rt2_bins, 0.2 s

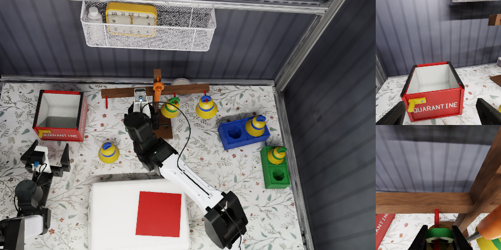R 520 6 250, 94 5 -35, 6 -100 1, 32. L 415 289 159, 99 -13 0, -13 -99 -7, 92. Camera 2 -2 1205, 42 -13 -90, -6 -99 12

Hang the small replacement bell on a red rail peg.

0 130 128 126 128 128 128 255 128 128 128 128 128 128 0
